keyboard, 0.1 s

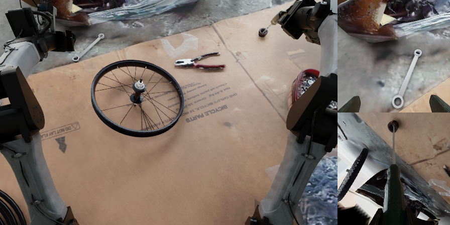R 371 468 618, -13 61 78, -55 61 -57, 29. L -378 576 642, 6 56 83, 100 -1 -7, 85. Camera 697, 1 87 50, 100 -1 0

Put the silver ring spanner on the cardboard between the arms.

R> a1 r3 s8 k1 x29
